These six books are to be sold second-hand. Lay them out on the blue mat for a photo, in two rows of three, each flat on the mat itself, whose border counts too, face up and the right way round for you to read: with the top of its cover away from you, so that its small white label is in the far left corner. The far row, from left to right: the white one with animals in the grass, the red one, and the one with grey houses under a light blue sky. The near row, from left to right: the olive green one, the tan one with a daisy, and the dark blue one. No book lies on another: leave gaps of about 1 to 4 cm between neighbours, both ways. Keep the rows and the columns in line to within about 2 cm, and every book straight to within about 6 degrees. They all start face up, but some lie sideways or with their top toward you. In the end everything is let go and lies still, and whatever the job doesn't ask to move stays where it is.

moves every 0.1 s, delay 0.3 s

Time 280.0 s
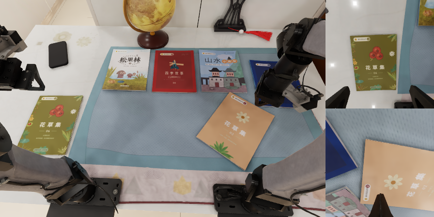C559 R575622330498600499449498414000 L403594328503597525600498494092

R508515531505505498500
R507513529506504498500
R507511530508503497500
R508510530509503497500
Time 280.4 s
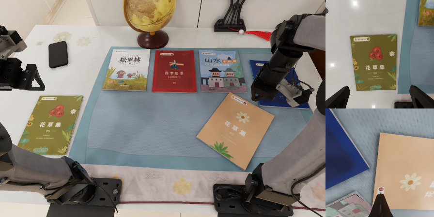C559 R575628334497600494445493417000 L403594328503597525600498494092

R508510530510503497500
R507510528509503497500
R507510526509503497500
R506508524508503497500
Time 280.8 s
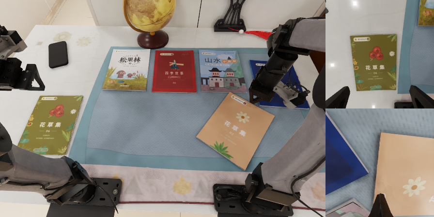C559 R576631335497600493445492417000 L403594328503597525600498494092

R506507523508503497500
R505506521507503497500
R505506521507503497500
R505506520507503498500
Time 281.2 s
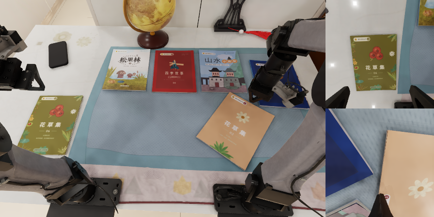C559 R576631337497600494445494417000 L403594328503597525600498494092

R505506520507503498500
R505505518506502498500
R504503516506502498500
R504500512505501498500
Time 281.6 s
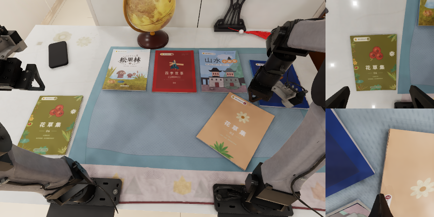C559 R576632338497600495444495417000 L403594328503597525600498494092

R503498509503500498500
R502498505
R501498502
R502498502
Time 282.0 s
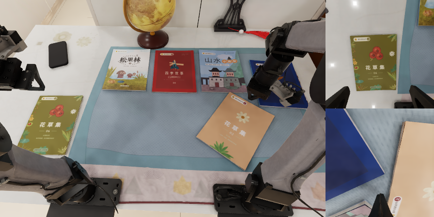C559 R577634341499600500442499418000 L403594328503597525600498494092

R502498502
R502498502
R502499500
hold
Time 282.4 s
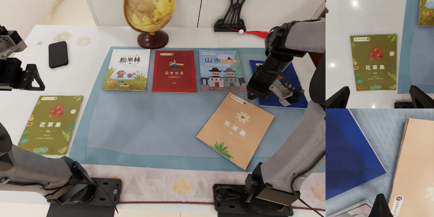C559 R577633342499600500443499418000 L403594328503597525600498494092

hold
hold
hold
R500502499
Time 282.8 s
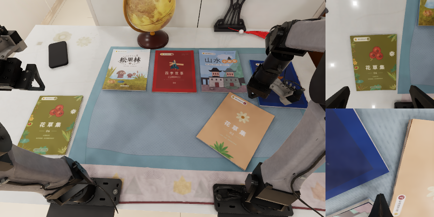C559 R577633342500600500443500418000 L403594328503597525600498494092

R500505499
R500506499
R500506499
R500505499
R500504499
R499504498
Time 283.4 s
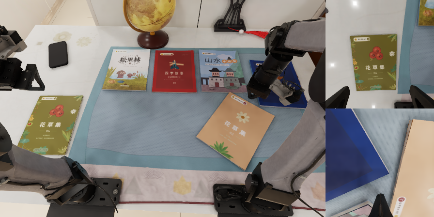C559 R577634342500600500443499418000 L403594328503597525600498494092

R499504497
R499504497
R499504497
R499503497
R499502498
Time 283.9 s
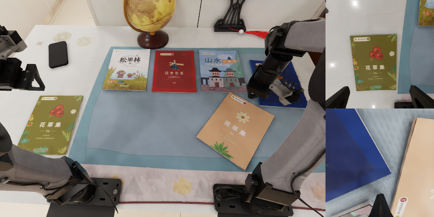C559 R578634343500600501443500418000 L403594328503597525600498494092

hold
hold
hold
hold
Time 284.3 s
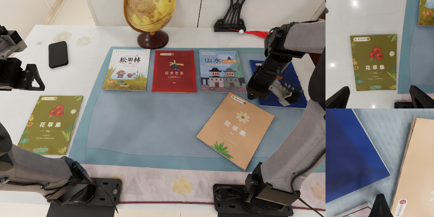C559 R577635342500600500443500418000 L403594328503597525600498494092

R498500498
R496500497
R493500496
R492498497
R489498496
R485498495501499502500
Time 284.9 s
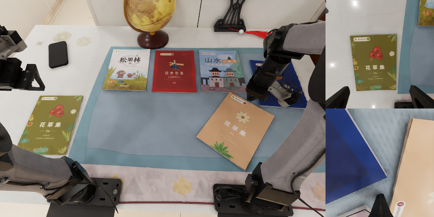C559 R577636341500600499443499418000 L403594328503597525600498494092

R481498494501498503500
R478498493500497504500
R476498492500497504500
R475498491499497505500
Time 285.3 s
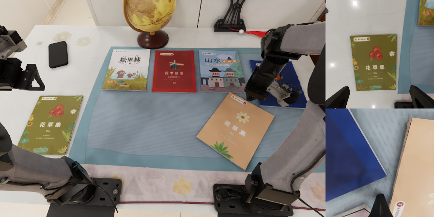C559 R576635341503600500445502417000 L403594328503597525600498494092

R474498490499497505500
R474498489499498505500
R473498488499497506500
R474498487499498506500
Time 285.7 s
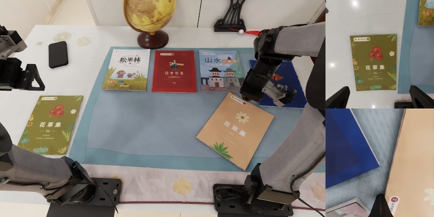C559 R572635341505600501449503414000 L403594328503597525600498494092

R478498489498499506500
R479498489498499506500
R480498488498499506500
R479498487498498507500
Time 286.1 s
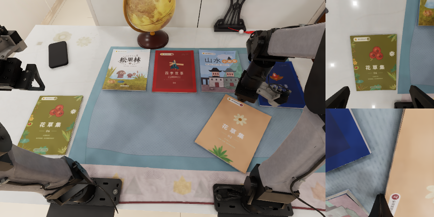C559 R568635340505600502452504413000 L403594328503597525600498494092

R480498488498499507500
R480498488497499507500
R480498487497499506500
R481498487497499506500
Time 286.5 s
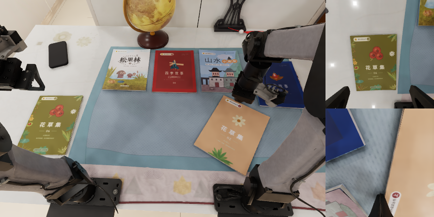C559 R566635339505600502453505412000 L403594328503597525600498494092

R483498488497500506500
R486498488497500506500
R487498489497501506500
R487498489497500506500
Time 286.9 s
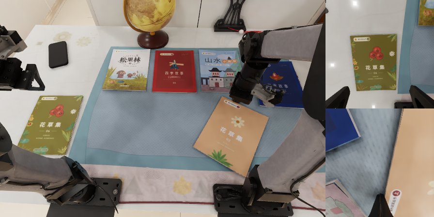C559 R563635339505600502455505411000 L403594328503597525600498494092

R487498489497500506500
R489498489497500506500
R492498491497501505500
R496498492498501503500
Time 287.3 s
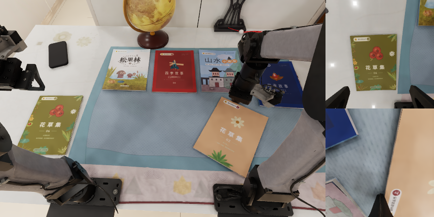C559 R562635338504600502455504411000 L403594328503597525600498494092

R500498494
R501498495
R503498497
R503498498
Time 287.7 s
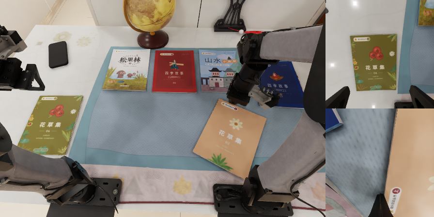C559 R559635337499600502454501411000 L403594328503597525600498494092

R504498500
R504498501
R504498503
R503498504
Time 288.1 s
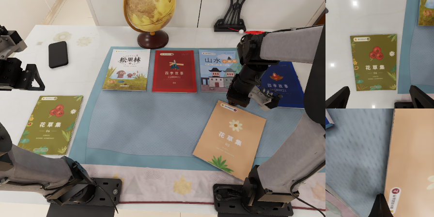C559 R559635335498600499454499411000 L403594328503597525600498494092

R503498504
R503498503
R503498503
R504493505
R504488507
R506475506
R508462505
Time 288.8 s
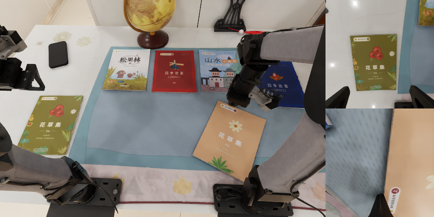C559 R559635335498600499454498411000 L403594328503597525600498494092

R514457492503501498514
R521460477504502498507
R530474455506502497540
R536489440508502496540
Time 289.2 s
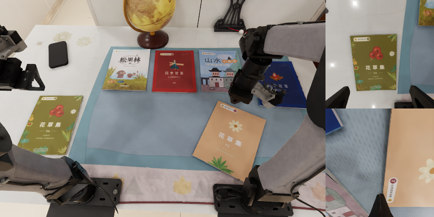C559 R560627335498600501454500411003 L403594328503597525600498494092

R538501433505502496540
R538503441504500495540
R532510457501498496536
R525517466497496498518
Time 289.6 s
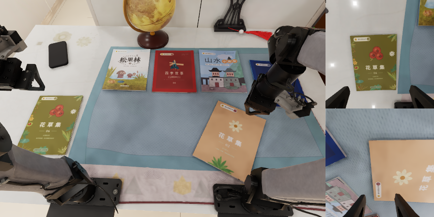C559 R570620316500600508446507416055 L403594328503597525600498494092

R516524481494494500500
R511528492493494502500
R508527502494494501500
R509527508497496500500
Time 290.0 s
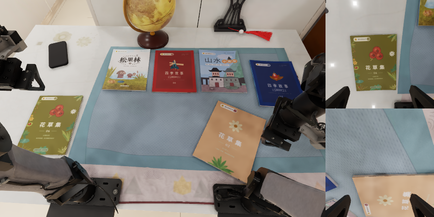C559 R577623301501600506443506418091 L403594328503597525600498494092

R511521511501497498500
R511517512503498497500
R511512512504498497500
R511509512503498497500
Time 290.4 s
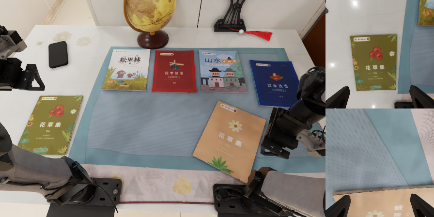C559 R577630299497600498446496416091 L403594328503597525600498494092

R510507511503499497500
R510506510503499497500
R509506510503499497500
R509506509502499497500
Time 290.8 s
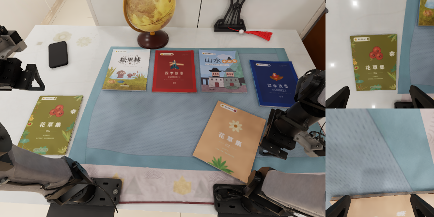C559 R577632299497600498446497416091 L403594328503597525600498494092

R508505508502499498500
R506503506
R504501504
R502500502
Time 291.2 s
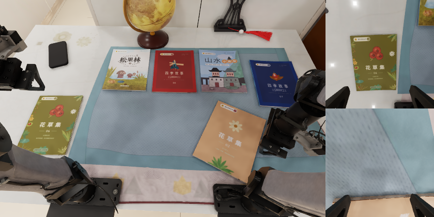C559 R578633301498600499447498415091 L403594328503597525600498494092

hold
hold
hold
hold
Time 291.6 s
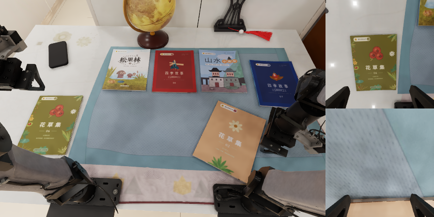C559 R579633302499600501447500415091 L403594328503597525600498494092

R499503499
R499505499
R500505499
R500503500
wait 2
R497501501
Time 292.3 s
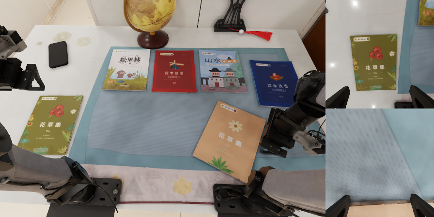C559 R579635302499600500447499415091 L403594328503597525600498494092

R495501502
R493501503501499499500
R491500504
R490500506
R491498507501500499500
R491498508501500499500
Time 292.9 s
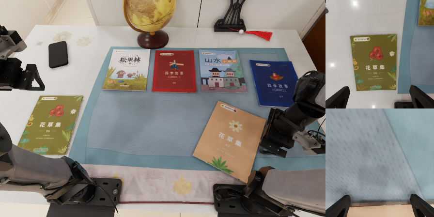C559 R578635302499600500448500414091 L403594328503597525600498494092

R489498510502499500500
R485498513502498501500
R482498515502497501500
R479498518502497502500
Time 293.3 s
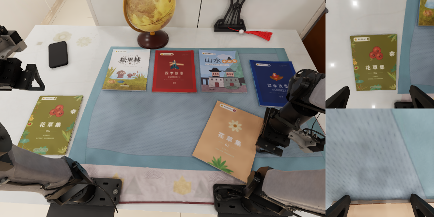C559 R577635303501600500450500413091 L403594328503597525600498494092

R477498520502497503500
R475498521502497504500
R473498522503498504500
R472497522503498505500
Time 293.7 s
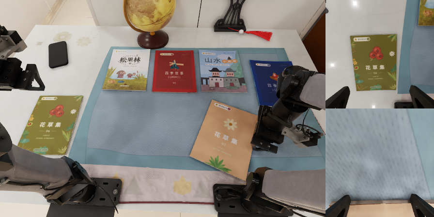C559 R573635306503600498456500410091 L403594328503597525600498494092

R472497522503498505500
R471497522503498505500
R470497521503498505500
R468497521503498506500
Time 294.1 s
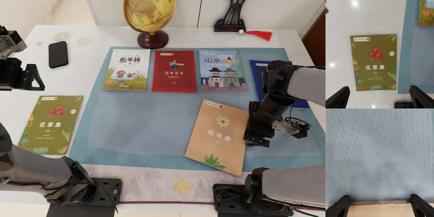C559 R568635310504600498462500408091 L403594328503597525600498494092

R468497521503498506500
R467497521502497506500
R465497520502497506500
R464498520502497506500
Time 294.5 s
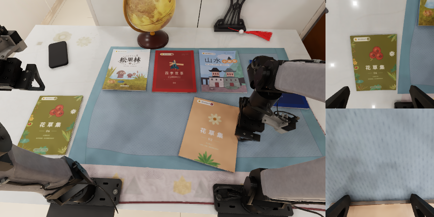C559 R562635314505600498467500406091 L403594328503597525600498494092

R463498518502496506500
R462498518502496506500
R460498518502496506500
R458498518502496506500
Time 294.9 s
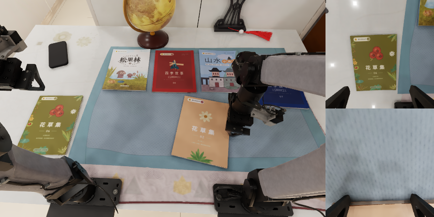C559 R555635319505600498474500403091 L403594328503597525600498494092

R457498517501496506500
R466498513501498506500
R468498512501498506500
R469498509501498506500
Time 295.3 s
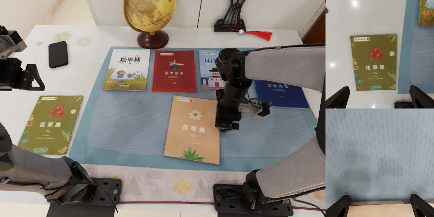C559 R546635323505600499482500402091 L403594328503597525600498494092

R467498510501498506500
R471498508501499506500
R474498507500500506500
R476498507500500506500
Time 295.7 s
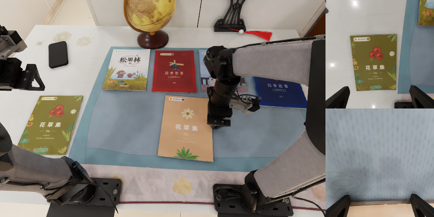C559 R540635325505600500486500401091 L403594328503597525600498494092

R475498507500499505500
R475498506500499505500
R477498505500500505500
R478498504500500505500
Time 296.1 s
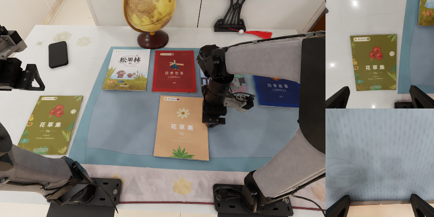C559 R537635327504600500488500401091 L403594328503597525600498494092

R478498504500500505500
R480498504500500505500
R482498503500500505500
R484499502500501505500
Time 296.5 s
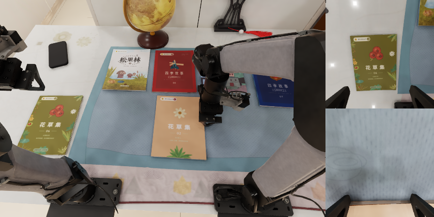C559 R535635328504600500490500400091 L403594328503597525600498494092

R484498502500501505500
R484498502500501505500
R484498502500501505500
R486498502500501505500
R491499502500501504500
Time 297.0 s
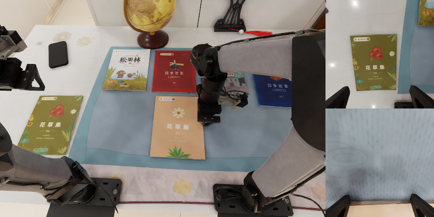C559 R534635328504600500491500400091 L403594328503597525600498494092

R496499502
R498499502
hold
hold
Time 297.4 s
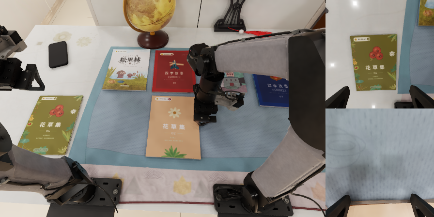C559 R530635328500600499490499400091 L403594328503597525600498494092

hold
hold
hold
hold
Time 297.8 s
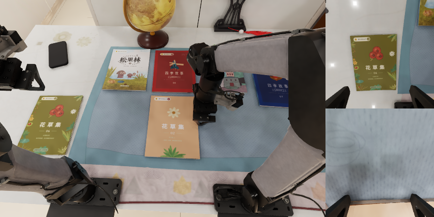C559 R530635329499600500490500401091 L403594328503597525600498494092

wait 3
R504494500
R505488500
R509471501
R513455499
R525446503501499498500
R538444507502499498500
R555460516504499497485
R565477523506498496485
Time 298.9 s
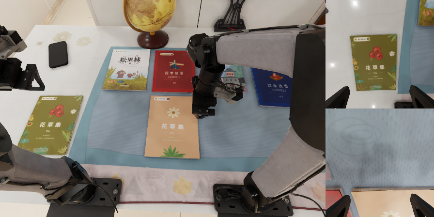C559 R529628333498600504489504401091 L403594328503597525600498494092

R572490530509497494477
R572494539512496494485
R571495551517495493477
R572498558519494493484
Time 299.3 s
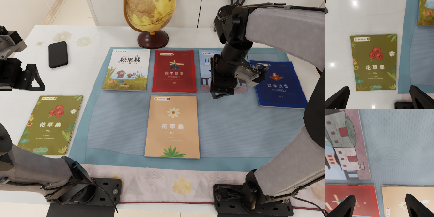C559 R547616343498599513484512402070 L403594328503597525600498494092

R571499561519494493477
R570497563519494493485
R570495565518495494477
R570494564517495494484
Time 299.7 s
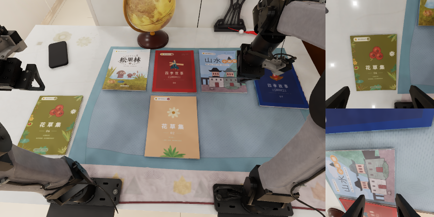C559 R567617356502597525484525405044 L403594328503597525600498494092

R569495562515495495481
R568496559514495495489
R558503550511495496490
R549510541509496497500
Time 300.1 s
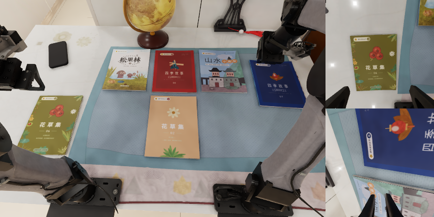C559 R593617378507591541485541410011 L403594328503597525600498494092

R533519526503496499500
R522524517499496500500
R513525508496496501500
R507525500494497502500
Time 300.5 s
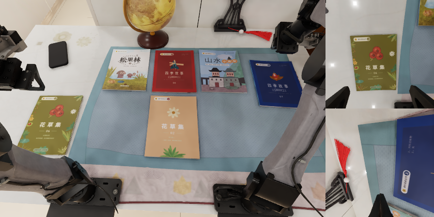C559 R609621392508587548487549414000 L403594328503597525600498494092

R505522493494498502500
R505519492494498502500
R505516492496498501500
R505515493497498500500
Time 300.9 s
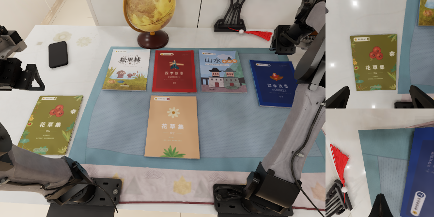C559 R611628396506588546488547412000 L403594328503597525600498494092

R505514493
R506515493
R506515493
R506515493
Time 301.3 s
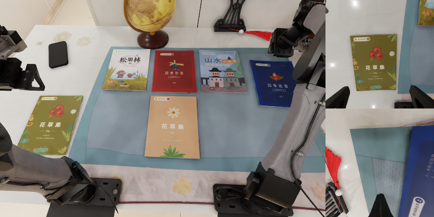C559 R611630396505589545488545412000 L403594328503597525600498494092

R506514493
R506514493
R505511494
R504506497
R502501501
R501498503
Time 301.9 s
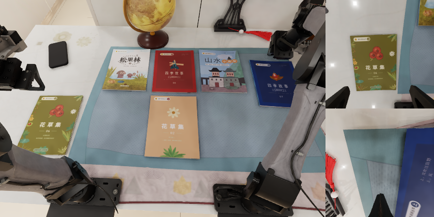C559 R611633394504590542489543410000 L403594328503597525600498494092

R500498502
hold
hold
hold
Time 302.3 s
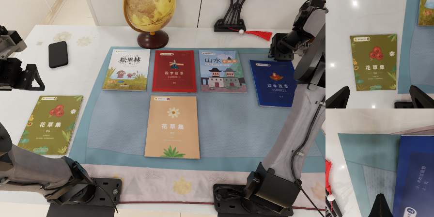C559 R612634394504590543490543410000 L403594328503597525600498494092

R499501500
R499504500
R499505500
R499506500
R499505500
R499504500
